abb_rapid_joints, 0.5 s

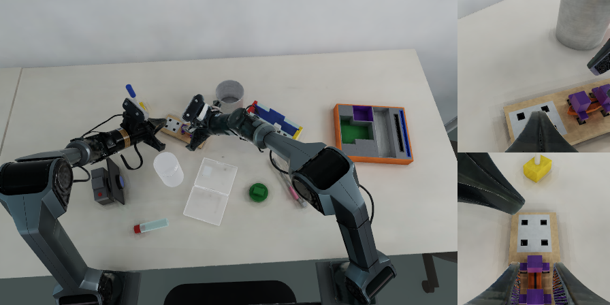R joints 35 133 -91 68 21 -83, 437 96 71, 37 67 -64, 87 -49 -1, 27. L joints 9 123 -56 71 -44 -34, 451 177 66, 58 -64 -50, -74 -68 0, 0. Camera 10 -5 860, 39 -1 -92, -5 -100 -1
T_ROB_R: MoveAbsJ [35.3,132.8,-91.2,68.2,20.8,-83.3], vmax, fine, tool0;
T_ROB_R: g_MoveTo 27.0;
T_ROB_L: MoveAbsJ [8.8,123.4,-56.0,70.7,-44.2,-34.3], vmax, fine, tool0;
T_ROB_L: g_MoveTo 0.0;

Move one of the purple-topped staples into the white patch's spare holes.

T_ROB_R: MoveAbsJ [35.5,133.0,-91.4,68.8,20.7,-83.9], vmax, fine, tool0;
